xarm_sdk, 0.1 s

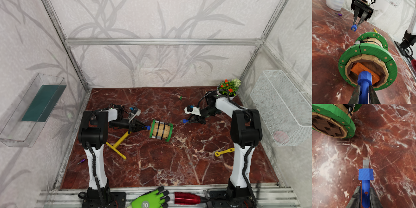R 412 -151 59, -2 71 -71, 100 1 -1, 12. L 361 121 76, -7 -97 -24, -89 -5 45, 13. Camera -124 66 885, 63 -1 -78, -1 -100 1
right.set_servo_cartesian([412.3, -150.7, 58.9, -179.0, -44.9, 89.8])
right.set_gripper_position(110)
left.set_servo_cartesian([360.9, 121.4, 75.8, 117.8, -59.3, -28.2])
left.set_gripper_position(120)

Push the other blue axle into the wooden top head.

right.set_servo_cartesian([412.5, -150.7, 58.9, -179.0, -44.9, 89.9])
right.set_gripper_position(0)
left.set_servo_cartesian([357.1, 129.3, 75.3, 129.1, -63.1, -35.7])
left.set_gripper_position(89)
